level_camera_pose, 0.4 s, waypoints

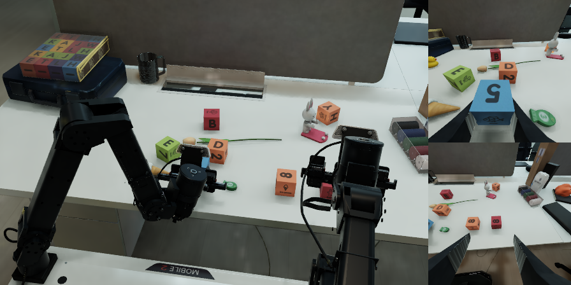R 266 567 637, 21 47 86, 97 1 -24, 75. L -43 711 812, 17 21 96, 98 4 -19, 43. Camera 762, 0 61 79, 100 0 0
R566642409521547586597501476075 L489678453517521596598504481043

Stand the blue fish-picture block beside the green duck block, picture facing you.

R566642409521547586597501476076 L489682453516518597599499484028
